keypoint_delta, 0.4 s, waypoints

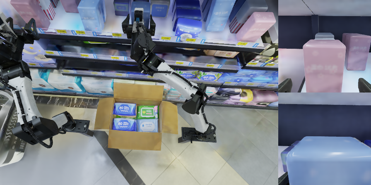R 10 472 563, 6 -19 98, 100 -2 -6, 93. L -491 467 527, 7 -19 98, 100 -1 -7, 93. Camera 966, 1 92 39, 100 -2 0

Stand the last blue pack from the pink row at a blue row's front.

R500501500507499500492499501 L500500500504501500495502501
